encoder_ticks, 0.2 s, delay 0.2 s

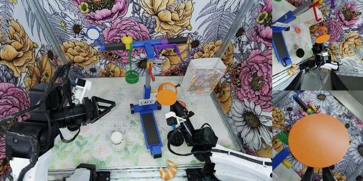R joints 53 54 23 57 29 -63, 247 -107 349, 86 35 38, -2 -70 71, 16. L joints -7 59 103 -77 50 -41, 155 157 454, 44 -83 -35, -18 -46 87, 49. Camera -109 72 860, 64 -2 -77, -3 -100 0
2651,2663,2308,2692,2373,1329,16,1972,2717,3217,1175,2617,1577,49

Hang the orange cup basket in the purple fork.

2676,2751,2372,2764,2216,1223,0,1972,2717,3217,1175,2617,1577,50
